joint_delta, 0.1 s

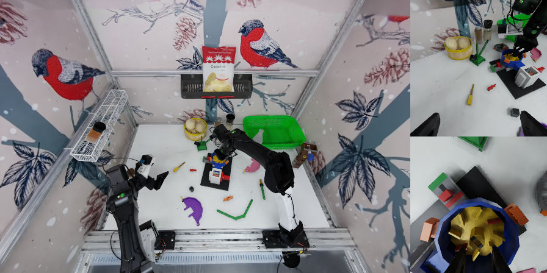R joints 35 126 111 -61 0 -2, 402 -30 95, 21 14 -97, 60 -80 2, 30. L joints 27 43 39 -35 55 35, 250 277 228, 76 -53 -38, -57 -82 0, 88. Camera -127 74 901, 65 -1 -76, -1 -100 1

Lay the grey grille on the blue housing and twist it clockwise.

R500476512479491497499 L500500500500500500499
